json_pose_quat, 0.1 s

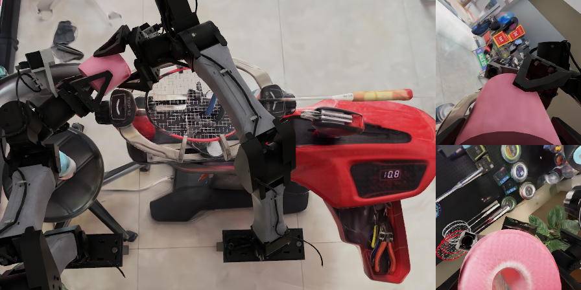R 364 129 1185, -17 91 -37, -45 -41 -79, 78. L 347 150 1184, 69 -72 1, -42 -38 83, 92. Camera -3 2 1932, 26 -12 -96, -3 -99 11
{"right": {"position": [0.364, 0.129, 1.185], "rotation": [0.522, -0.815, 0.149, 0.202], "gripper": 0.078}, "left": {"position": [0.347, 0.150, 1.184], "rotation": [0.553, 0.699, 0.058, 0.449], "gripper": 0.092}}

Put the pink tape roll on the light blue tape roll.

{"right": {"position": [0.363, 0.130, 1.184], "rotation": [0.521, -0.815, 0.150, 0.202], "gripper": 0.063}, "left": {"gripper": 0.089}}
